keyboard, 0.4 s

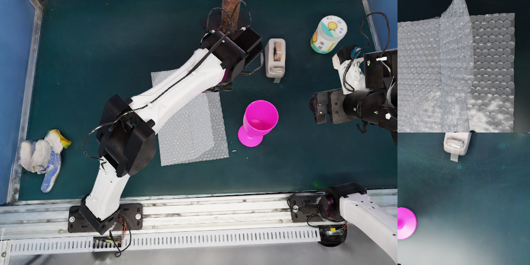R 306 611 269, -10 87 48, 98 0 20, 95. L 13 712 366, -22 92 31, 97 20 11, 8. Camera 831, 0 95 30, 100 0 0

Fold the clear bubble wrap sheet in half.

L> d2 f8 w1 x8
